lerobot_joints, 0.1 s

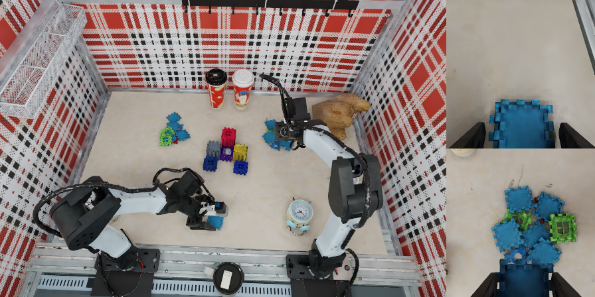R joints 12 103 74 -25 3 4, 455 -212 114, 58 8 -81, 13 -99 -1, 49. L joints -46 85 29 -5 32 42, 138 35 21, -10 -66 -74, -99 12 2, 64. Camera -169 -8 942, 54 2 -84, 4 -100 0
{"right_j1.pos": 12.2, "right_j2.pos": 102.8, "right_j3.pos": 73.9, "right_j4.pos": -25.3, "right_j5.pos": 2.8, "right_j6.pos": 4.2, "right_grip.pos": 53, "left_j1.pos": -45.6, "left_j2.pos": 85.2, "left_j3.pos": 29.2, "left_j4.pos": -5.4, "left_j5.pos": 31.7, "left_j6.pos": 42.4, "left_grip.pos": 70}

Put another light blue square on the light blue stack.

{"right_j1.pos": 15.0, "right_j2.pos": 95.9, "right_j3.pos": 63.2, "right_j4.pos": -21.8, "right_j5.pos": -4.2, "right_j6.pos": -6.1, "right_grip.pos": 40, "left_j1.pos": -45.7, "left_j2.pos": 84.0, "left_j3.pos": 30.0, "left_j4.pos": -6.3, "left_j5.pos": 29.8, "left_j6.pos": 42.1, "left_grip.pos": 70}
